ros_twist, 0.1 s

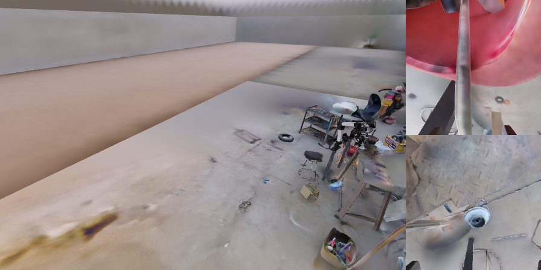R 273 -357 990, 44 0 -90, -2 -100 -1, 94. L 85 475 452, -24 -17 -96, 97 7 -25, 46. Camera 933 -3725 2513, -70 52 -49, 59 80 0

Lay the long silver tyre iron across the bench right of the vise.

right_twist: {linear: {x: 0.000, y: 0.000, z: 0.000}, angular: {x: 0.00, y: 0.00, z: 0.00}}
right_gripper: {position: 0.094}
left_twist: {linear: {x: 0.000, y: 0.000, z: 0.000}, angular: {x: 0.00, y: 0.00, z: 0.00}}
left_gripper: {position: 0.046}
